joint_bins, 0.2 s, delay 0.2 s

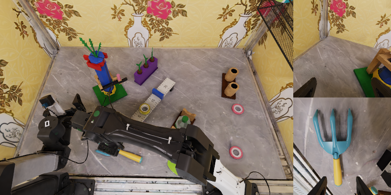R joints 69 134 122 -79 0 1, 157 120 89, 0 -1 -100, 94 -35 1, 45. L joints -1 76 4 62 -12 -12, 324 339 136, 97 21 -15, 23 -96 18, 90. Camera 10 -9 726, 49 3 -87, 2 -100 -2

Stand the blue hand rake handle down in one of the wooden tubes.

129 134 138 125 128 128 129 128 128 128 128 128 128 255
